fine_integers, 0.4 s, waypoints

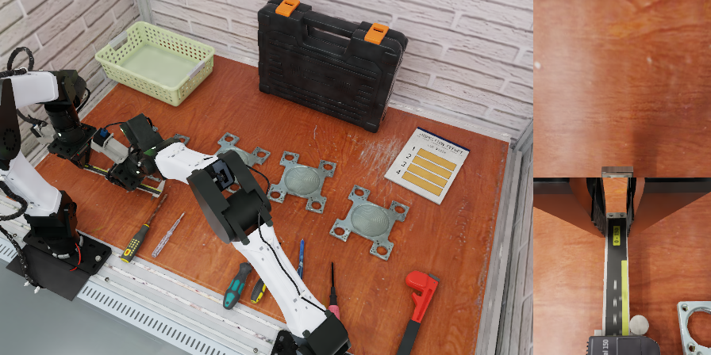R 196 306 38, -9 76 -64, 100 6 -7, 37. L 187 401 42, -7 3 -100, 100 6 -7, 16. Camera -236 -295 882, 55 25 -80, 42 -91 0
19557,30588,3759,-16566,-17004,-6952,3668,18691,40096,4237,-21110,-22298,392,1579

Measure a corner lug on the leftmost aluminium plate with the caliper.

19601,30596,2826,-16584,-16934,-6945,2098,18697,40141,3286,-21102,-22264,445,0
